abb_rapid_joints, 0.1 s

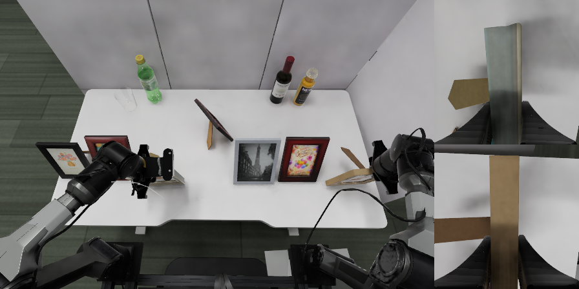R joints -23 81 -62 -14 64 69, 246 -465 192, 14 -26 -95, -99 -8 -12, 18. L joints -31 71 -54 5 65 56, 222 198 190, 18 -2 -98, -98 -8 -17, 21. Camera 3 -5 848, 44 2 -90, 3 -100 -1
T_ROB_R: MoveAbsJ [-22.5,81.2,-61.6,-13.6,64.4,68.6], vmax, fine, tool0;
T_ROB_R: g_MoveTo 18.2;
T_ROB_L: MoveAbsJ [-31.0,71.4,-54.3,4.8,65.4,55.8], vmax, fine, tool0;
T_ROB_L: g_MoveTo 21.2;

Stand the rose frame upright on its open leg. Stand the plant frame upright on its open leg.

T_ROB_R: MoveAbsJ [-22.6,81.5,-63.1,-12.6,65.0,71.2], vmax, fine, tool0;
T_ROB_R: g_MoveTo 0.0;
T_ROB_L: MoveAbsJ [-30.0,71.0,-54.9,6.2,64.5,59.4], vmax, fine, tool0;
T_ROB_L: g_MoveTo 0.0;
